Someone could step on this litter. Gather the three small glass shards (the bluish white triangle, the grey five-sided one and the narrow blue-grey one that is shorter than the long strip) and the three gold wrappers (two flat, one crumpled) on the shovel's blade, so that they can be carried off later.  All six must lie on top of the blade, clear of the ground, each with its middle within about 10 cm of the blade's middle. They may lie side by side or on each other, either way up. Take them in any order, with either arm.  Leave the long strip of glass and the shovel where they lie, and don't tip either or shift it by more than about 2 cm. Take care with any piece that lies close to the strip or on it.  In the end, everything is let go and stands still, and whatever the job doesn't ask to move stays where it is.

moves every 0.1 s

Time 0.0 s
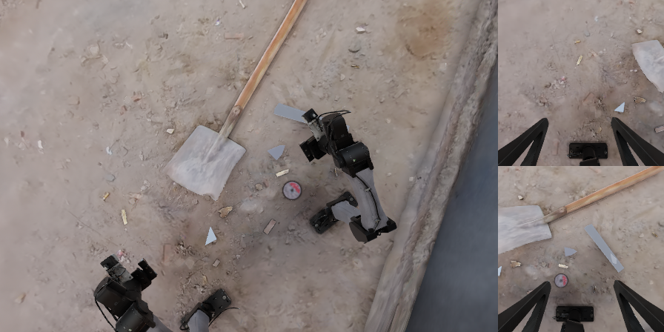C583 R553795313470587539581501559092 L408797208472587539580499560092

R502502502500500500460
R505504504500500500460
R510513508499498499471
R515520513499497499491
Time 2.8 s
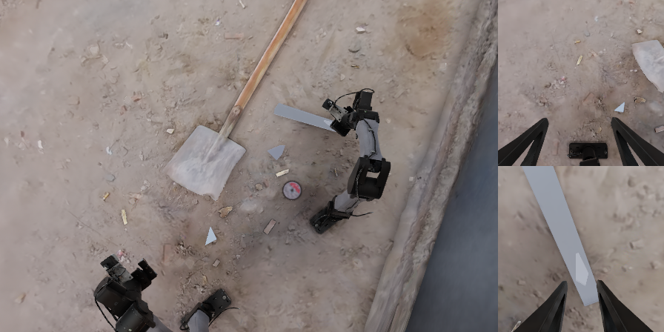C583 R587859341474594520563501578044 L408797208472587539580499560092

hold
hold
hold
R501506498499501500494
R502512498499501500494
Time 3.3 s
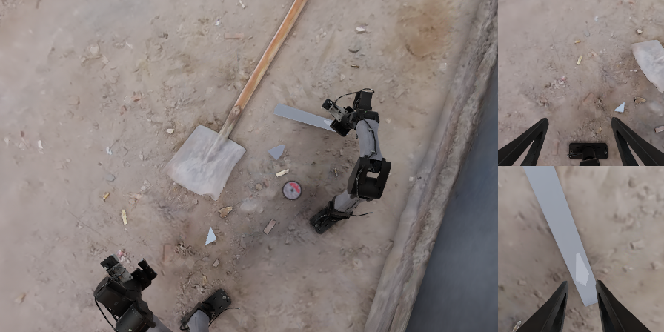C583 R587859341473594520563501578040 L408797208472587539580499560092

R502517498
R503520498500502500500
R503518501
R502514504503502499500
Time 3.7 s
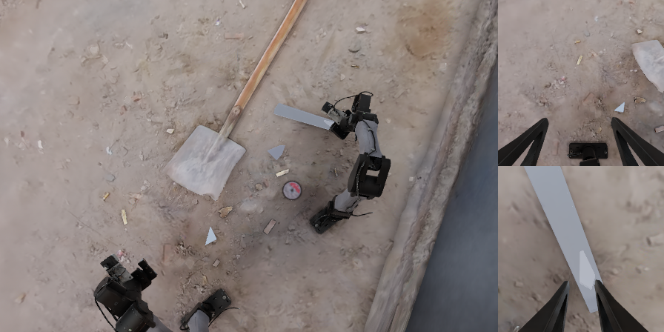C583 R587865338473595517564504577038 L408797208472587539580499560092

R502510506503501499500
R502508506503501499500
R501507505
R501507504
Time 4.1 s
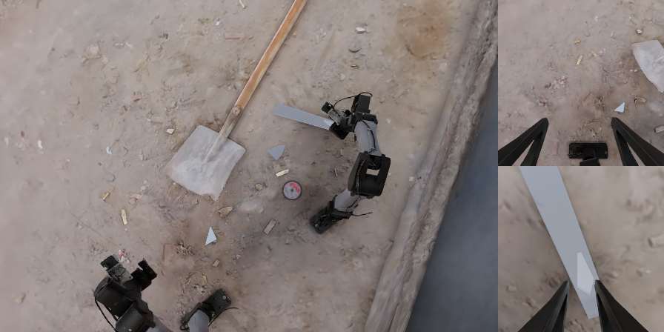C583 R587866339473595519564503577038 L408797208472587539580499560092

R501505503
R501504503
R501504502
R501504502
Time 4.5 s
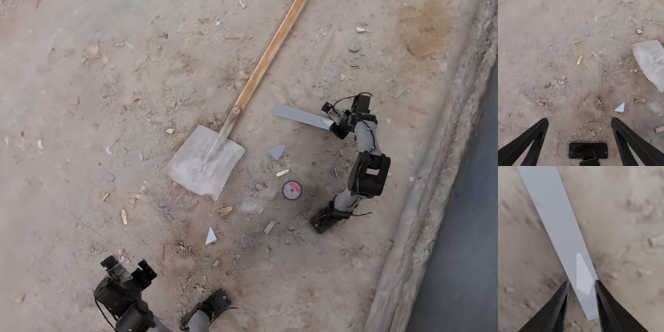C583 R587867339473594519564502577038 L408797208472587539580499560092

R501504502
R501503502
R501501502
hold
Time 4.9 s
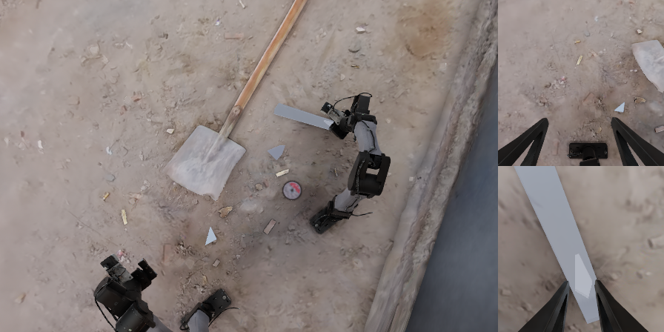C583 R588868340474594520564501577038 L408797208472587539580499560092

hold
hold
hold
R500500499499501500470
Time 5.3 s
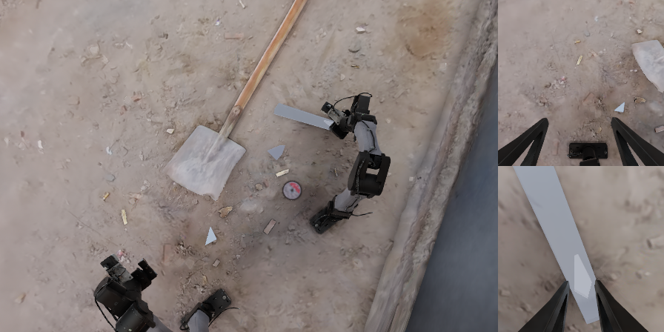C583 R588868340474594520564501577031 L408797208472587539580499560092

R500500499499501500470
R500500499499501500485
R500500499499500500486
R500500499499500499486
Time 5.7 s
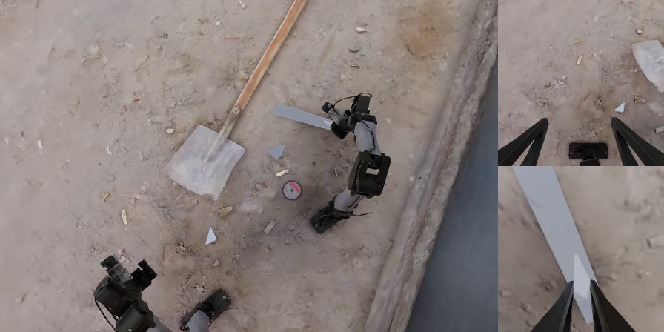C583 R588868340474594520565502576024 L408797208472587539580499560092

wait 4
R500497500
R498495499
R491487498
R484479496
R467470493500498500490
R454461491500497501490
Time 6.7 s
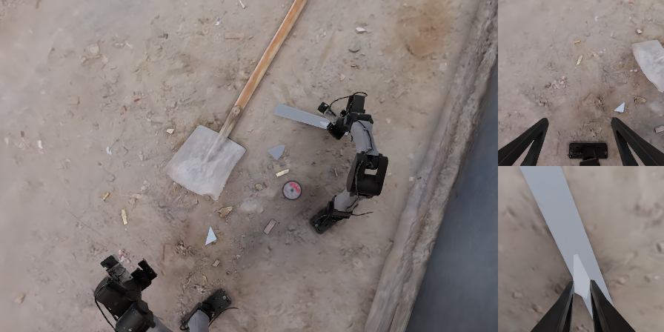C583 R582866338474595517564504577024 L408797208472587539580499560092

R440456490501498502490
R432457489501499503490
R425462486499499504490
R423466484498500505490
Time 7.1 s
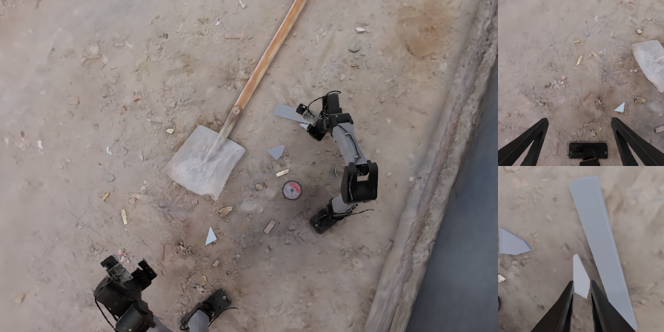C583 R559858334471595513559507581024 L408797208472587539580499560092

R422469484498500505490
R422470484498500506490
R421471485497500506490
R420475486496500506490
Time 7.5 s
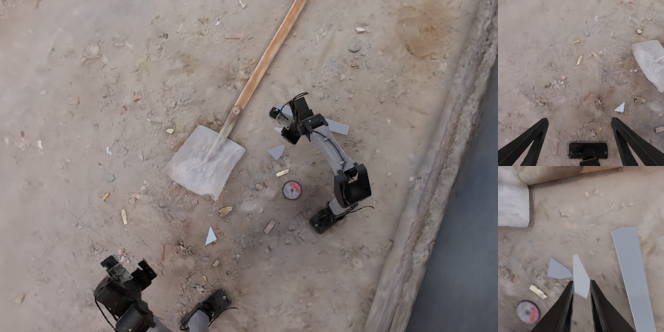C583 R533850329466593510554511584024 L408797208472587539580499560092

R420482485494500506490
R420486482493499506490
R419487481493499506490
R417485482493498507490
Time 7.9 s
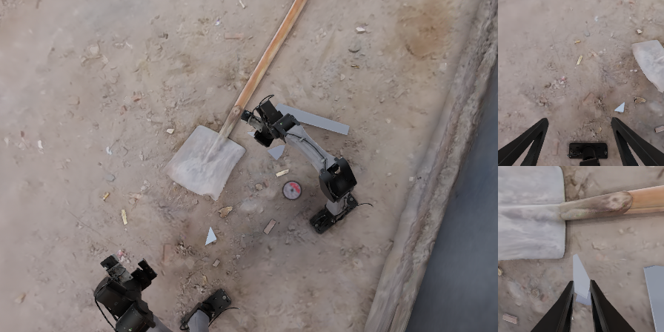C583 R507847325462593504550517585024 L408797208472587539580499560092

R416486481493498508490
R416488479492498508490
R420493478492497507490
R422497478492497507490
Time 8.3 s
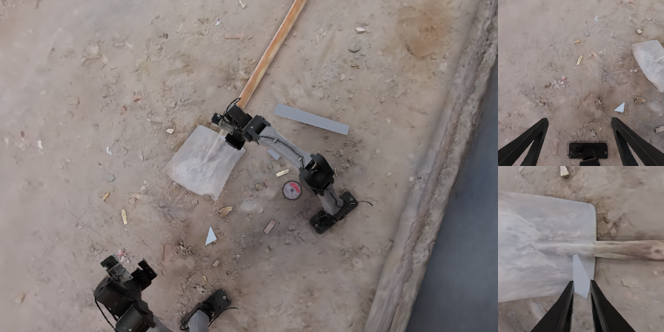C583 R479846321457590498545523586024 L408797208472587539580499560092

R432504479493497506490
R441509480493498505490
R455512483494498504490
R464513486495498504490
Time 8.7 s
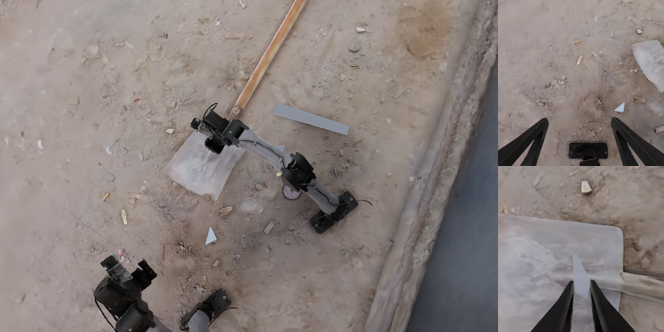C583 R462851317455589494543528586024 L408797208472587539580499560092

R475510488496498503490
R479507491498499504490
R482503492499498504490
R482500492499498504490
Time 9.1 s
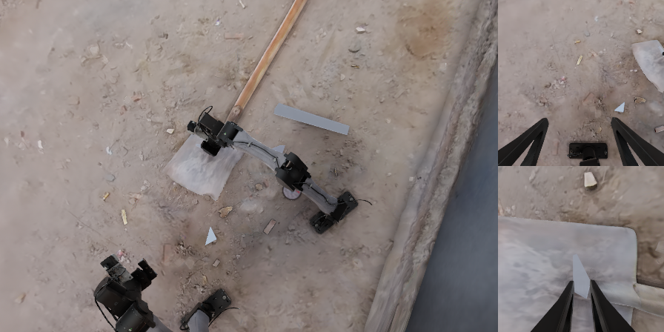C583 R458856315456589492544530585024 L408797208472587539580499560092

R482499494500498505490
R484498494500498505490
R486497494500498505490
R486497495500498505490
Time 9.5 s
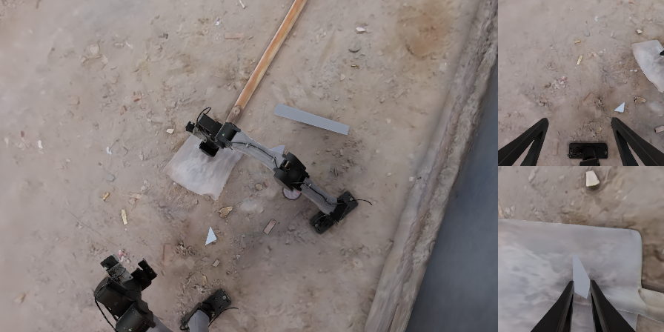C583 R457857315456589492544530585024 L408797208472587539580499560092

R486496496500498505490
R486496496500498505490
R486495496501497505490
R487493496501497505490
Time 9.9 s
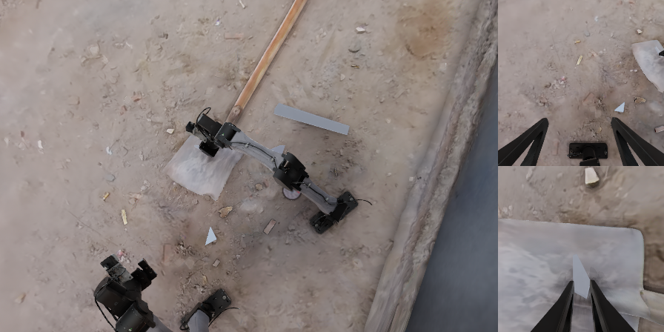C583 R457858315456589491544530584024 L408797208472587539580499560092

R487492496501497506490
R488493496501497505490
R491496497500498504490
R495497499
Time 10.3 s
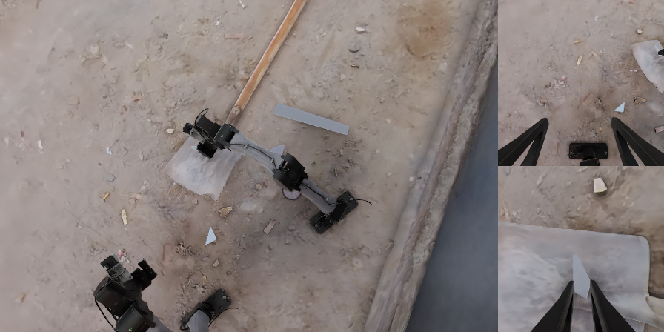C583 R454857314453588491542532585024 L408797208472587539580499560092

R498499501
hold
hold
hold
R501501501
R501501501
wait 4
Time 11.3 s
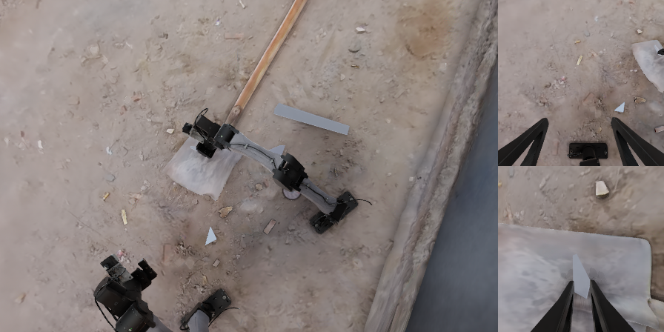C583 R453856313452587490541532585024 L408797208472587539580499560092

R501500501501500500540
R501500501501500500540
R501500501501500500532
R502501501500500499507
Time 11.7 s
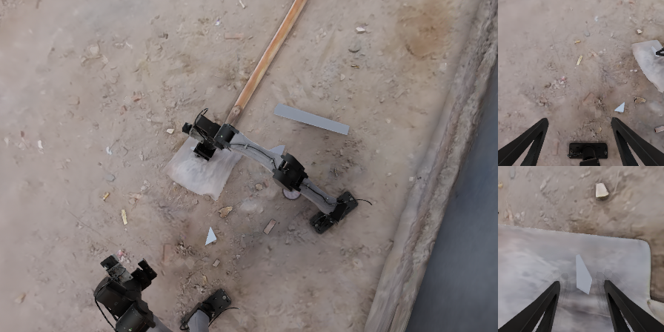C583 R453856314451587491541532586066 L408797208472587539580499560092

R503498500
R504494500
R508485499502496498500
R513476499503492498500
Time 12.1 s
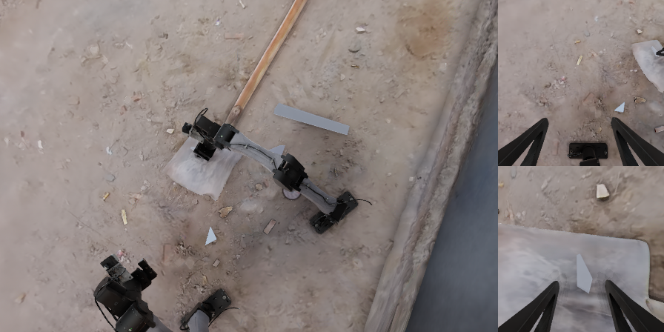C583 R453855314451587491539531587068 L408797208472587539580499560092

R524469499506486497500
R534468497507482496500
R554473497509477495500
R568469497510473497500
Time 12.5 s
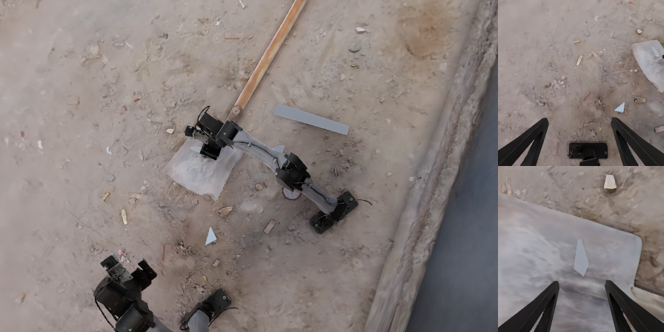C583 R462853313458590487524525594068 L408797208472587539580499560092

R581473496512469499500
R583477498513466501500
R585490497513463502500
R582498498513461504500
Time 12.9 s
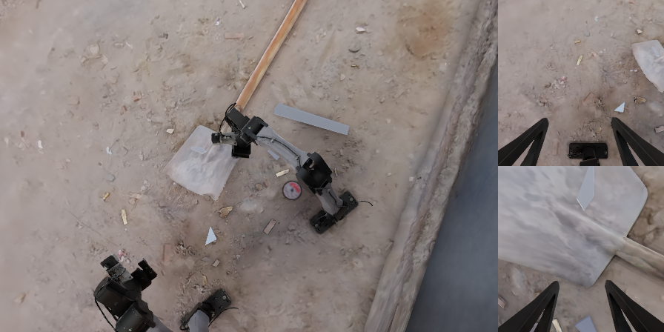C583 R491852313467593483496517599068 L408797208472587539580499560092

R580504497512461504500
R578504497512461505500
R568504496511464505500
R562505496510466505500
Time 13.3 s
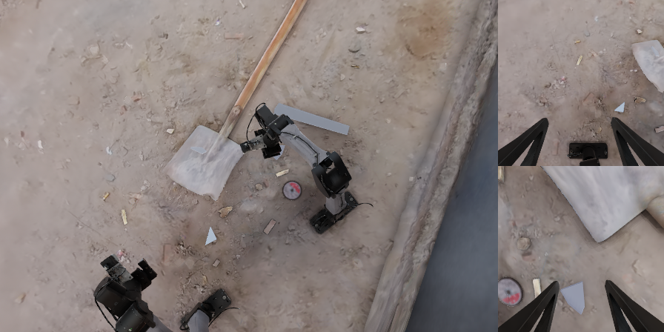C583 R516858313472594480464509593068 L408797208472587539580499560092

R547505495508471504500
R538505495507476503500
R525501495505483502500
R518497495504489502500
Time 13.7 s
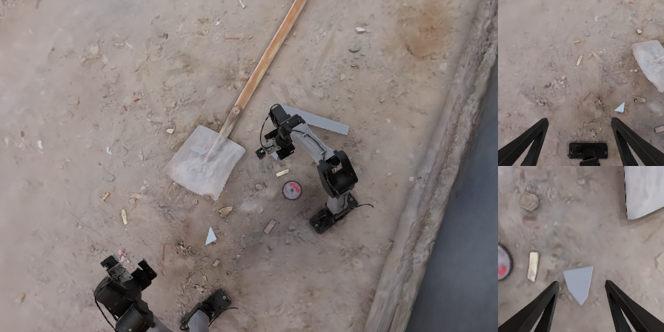C583 R526863312473594478445504584068 L408797208472587539580499560092

R512493496503493501500
R510491495502496500500
R508490495
R508490494
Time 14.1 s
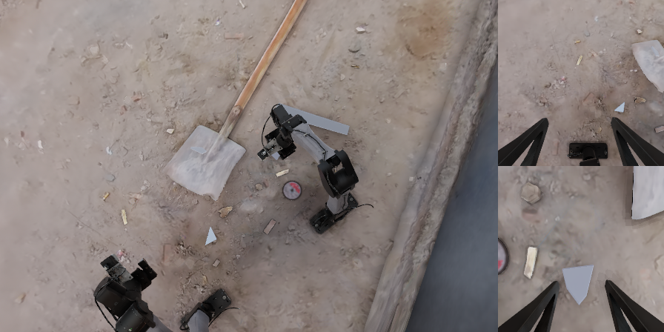C583 R527864313473594478441502581068 L408797208472587539580499560092

R509489494
R509489494
R508491494
R507495494
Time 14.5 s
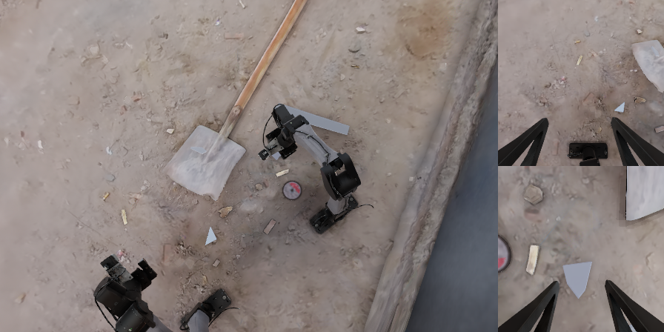C583 R527861313472594481441499581068 L408797208472587539580499560092

R506500493497501497500
R505502494497501498500
R503501496
R501500498
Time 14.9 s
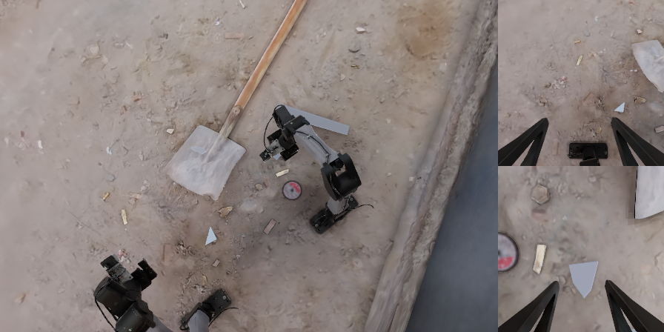C583 R529861311474594479441502581068 L408797208472587539580499560092

hold
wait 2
R499505501
R499511502
R499516503
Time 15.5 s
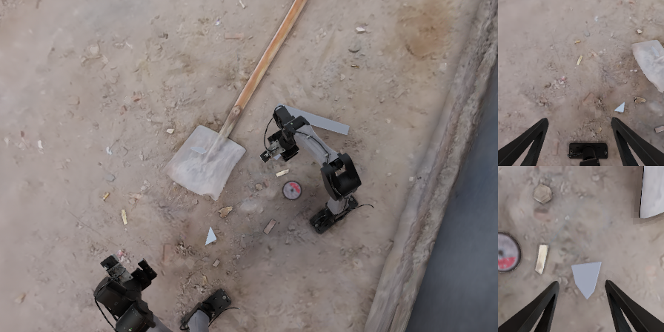C583 R529862310474594477441504581068 L408797208472587539580499560092

R497518506502501501500
R496518508502501501500
R496519508
R496518508
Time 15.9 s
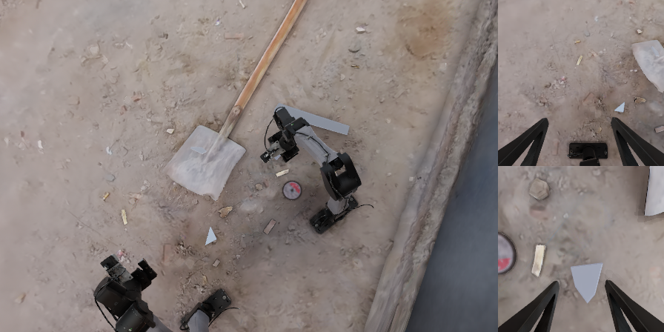C583 R529864310474594479441502581068 L408797208472587539580499560092

R497518506
R497518505
R497517505
R497515505
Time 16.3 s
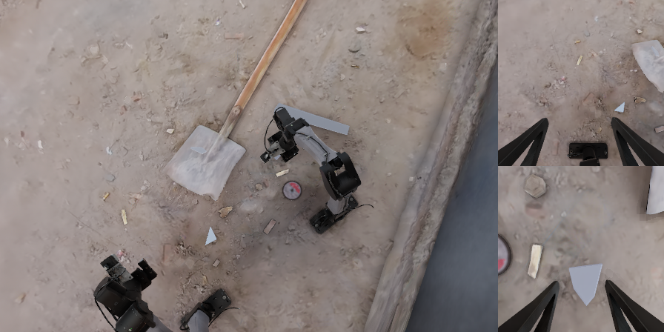C583 R529865311473594479441501581068 L408797208472587539580499560092

R497514505
R498514504
R498514504
R498511503
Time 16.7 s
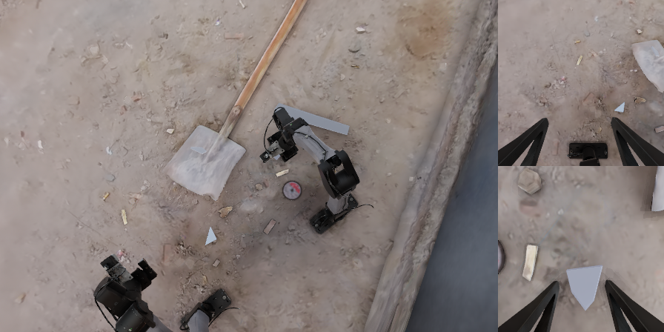C583 R529868311474594479442502581068 L408797208472587539580499560092

R499506503
R499502502
hold
hold
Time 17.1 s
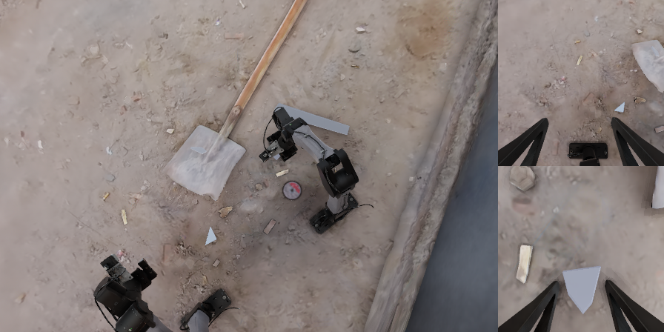C583 R528869312473594479442501581068 L408797208472587539580499560092

hold
hold
R501501499500500500462
R501501499500500500462
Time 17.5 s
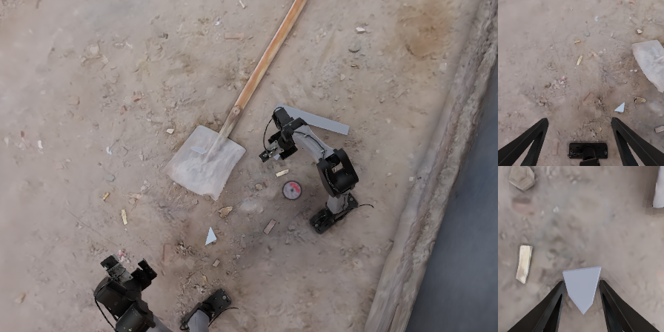C583 R529869312473594479442502581048 L408797208472587539580499560092

R500501499500500500480
R500501500500500500487
R500501500500500500487
R500501500500500500487
R499496500
R498492500
R493482499500501500490
R488471499500502501490
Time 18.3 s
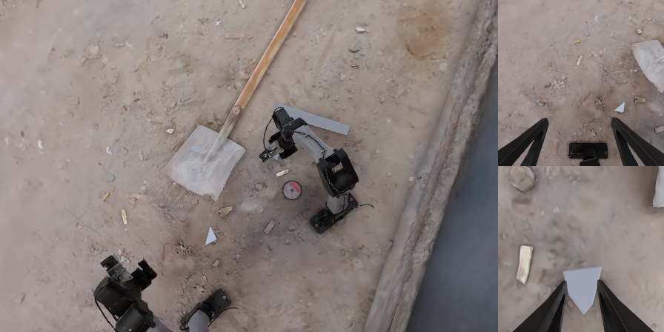C583 R529868312473594479443502582044 L408797208472587539580499560092

R475458498499504503490
R463447496498505505490
R444444490496507507490
R432446485494509508490
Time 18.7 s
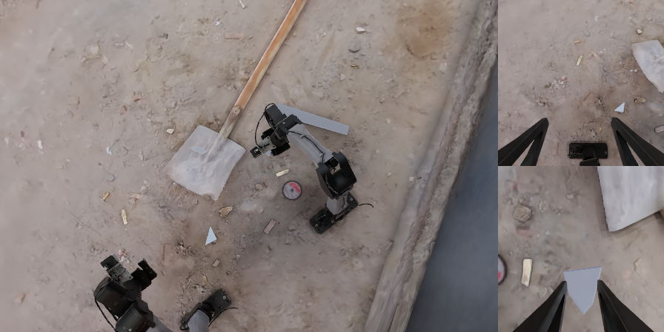C583 R517857314470594483447499585044 L408797208472587539580499560092

R419454481491511510490
R413464479488513510490
R411473479485515509490
R409474480485516510490
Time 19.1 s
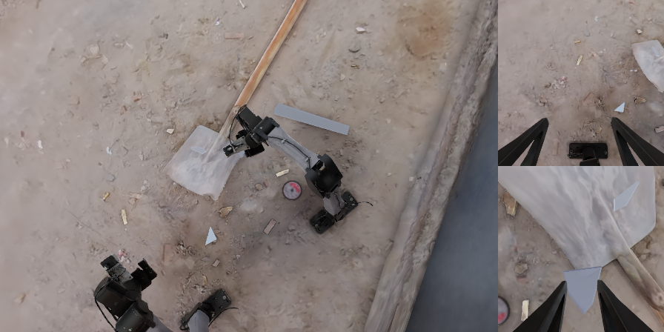C583 R491849311460590481457500590044 L408797208472587539580499560092

R408474481485516511490
R408475482486516512490
R412480483487515512490
R418484484487513512490
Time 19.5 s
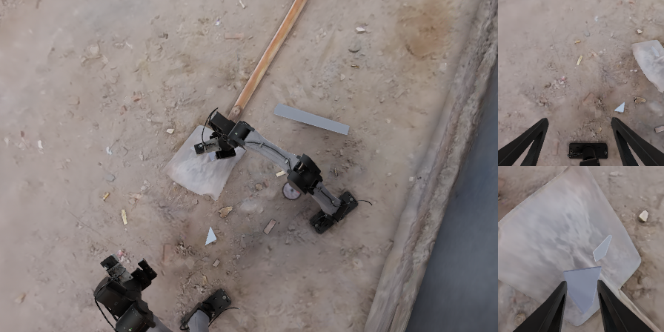C583 R464847307451585479471507595044 L408797208472587539580499560092

R431490486488511511490
R441493489490510512490
R456495490492507510490
R462494492494505511490
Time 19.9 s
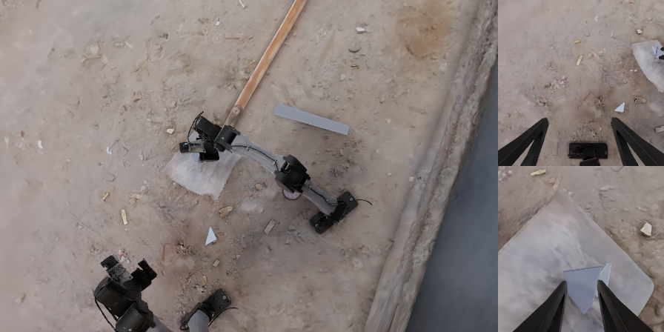C583 R451851306446581477482515597044 L408797208472587539580499560092

R467490493497502511490
R471489493499499510490
R474487492500498510490
R476486492501497509490
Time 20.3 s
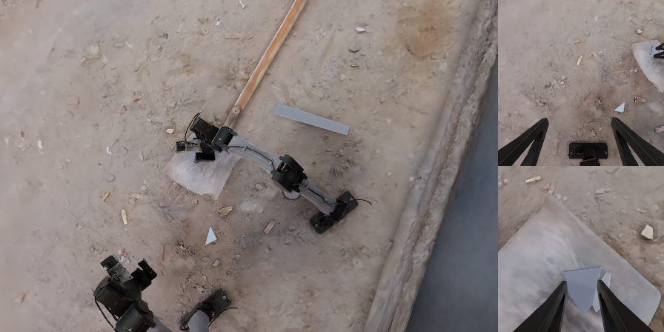C583 R448854306444580478485517598044 L408797208472587539580499560092

R479486491500497509490
R480486491500496508490
R481486491501496508490
R482485491501496508490
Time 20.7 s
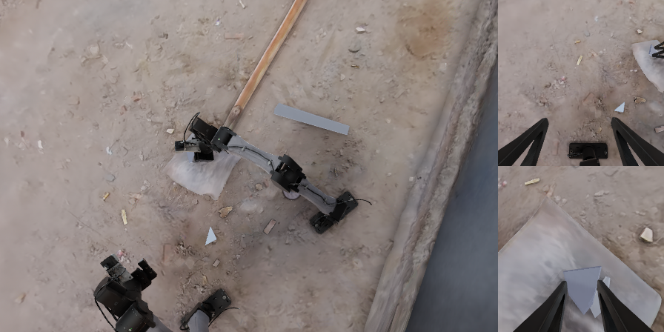C583 R446854306443579478486516598044 L408797208472587539580499560092

R484485490500496507490
R485485490500496508490
R485484491500496508490
R487486491500497507490
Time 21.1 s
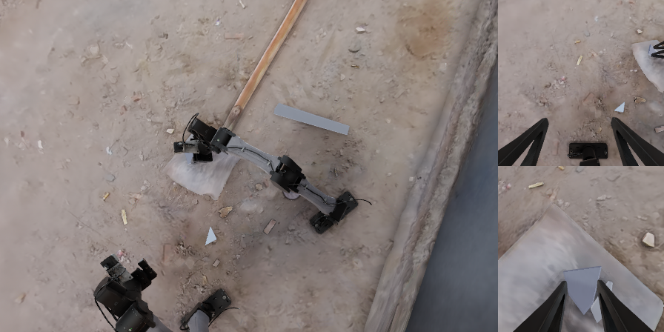C583 R444853305441578477483517597044 L408797208472587539580499560092

R490488494501498505490
R493490499501499504490
R497492502
R500496503
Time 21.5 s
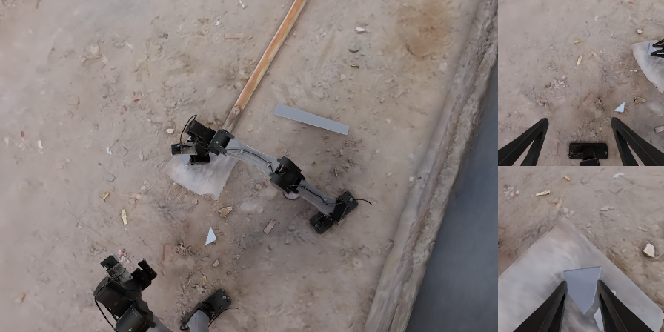C583 R442851303439575476481515597044 L408797208472587539580499560092

R502499503
R502500503
R503500502
R503500502
R502500501
R502500501
R502500501
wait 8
R501500499500500499514
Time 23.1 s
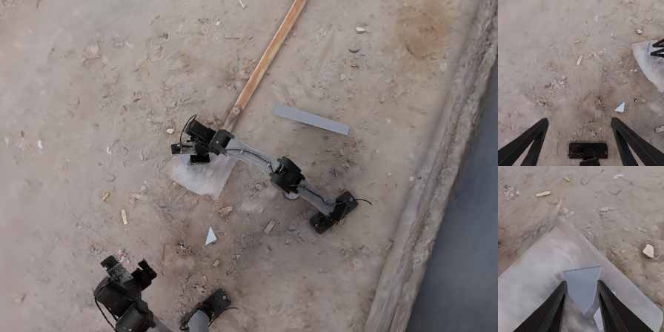C583 R442850303438575476481515597045 L408797208472587539580499560092

R501500499500500499514
R501500500500500499511
hold
R502496500
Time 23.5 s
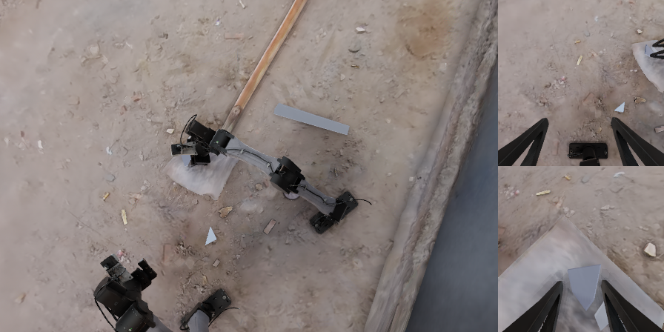C583 R442851303439576476481516597057 L408797208472587539580499560092

R503492500
R509485500502500500500
R516477499503499499500
R532471497504498498500
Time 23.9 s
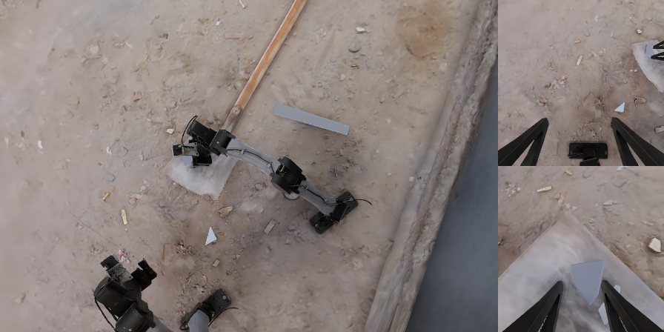C583 R445850301442577474481518597057 L408797208472587539580499560092

R544466498506497498500
R562471498508496497500
R572478499510496496500
R580489498511495495500
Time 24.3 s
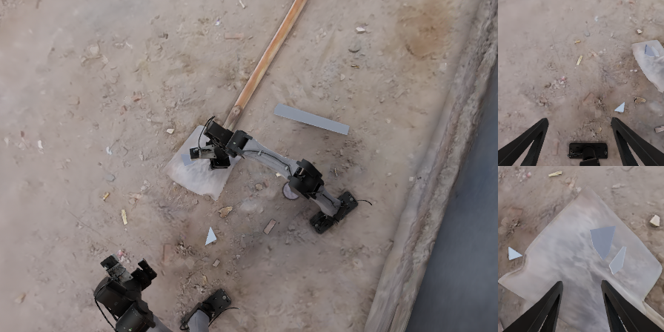C583 R466843298448581475480517596057 L408797208472587539580499560092

R581495498512494495500
R582500497513492495500
R582503498513491495500
R582507497513491495500
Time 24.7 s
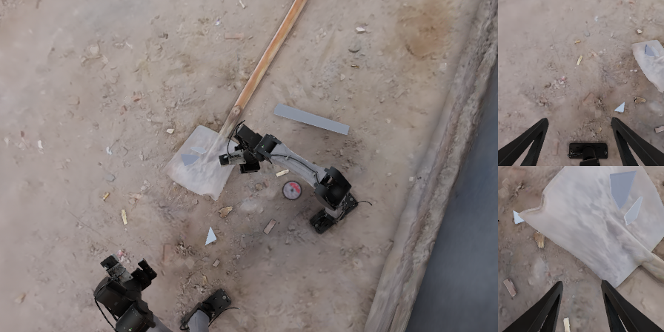C583 R494843295455587479477511597057 L408797208472587539580499560092

R583510496512491494500
R581517494511491493500
R577522494510490492500
R567530494508490492500
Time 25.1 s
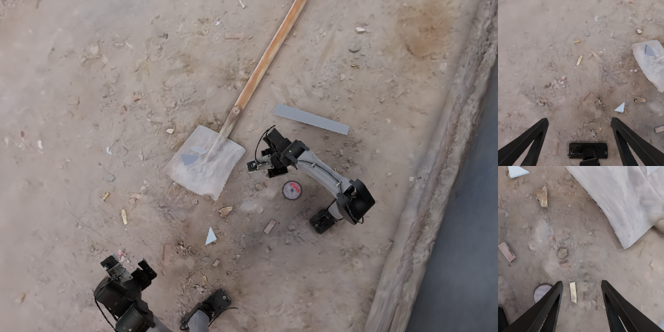C583 R519848293461591485473504596057 L408797208472587539580499560092

R558535494507490492500
R542534495506491493500
R529530499506492495500
R515520504506494498500
